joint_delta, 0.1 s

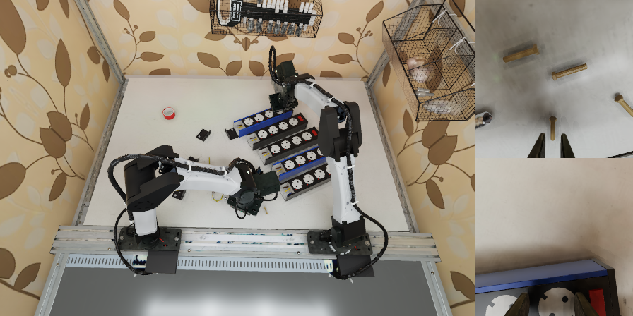R joints 18 136 115 -44 0 0, 533 -132 59, 39 13 -91, 31 -95 0, 40. L joints -72 104 63 -44 -4 -48, 112 -5 26, 7 -6 -100, -41 -91 2, 15. Camera -184 17 884, 50 1 -87, 2 -100 0

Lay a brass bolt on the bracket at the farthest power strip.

R501506498492501501499 L500521498511500500499
